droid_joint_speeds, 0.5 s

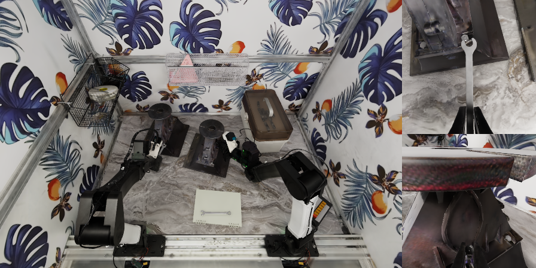R joints 28 112 47 56 -18 -4, 428 -29 125, 70 70 -16, 71 -70 2, 10. L joints -1 81 43 -13 6 18, 360 280 88, 62 -11 -77, -32 -94 -12, 8. Camera -131 64 893, 63 0 -78, 0 -100 1

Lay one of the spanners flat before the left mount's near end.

[0.00, 0.04, 0.00, 0.02, -0.01, -0.02, 1.00, 0.00, 0.03, 0.01, -0.02, 0.00, 0.00, 1.00]
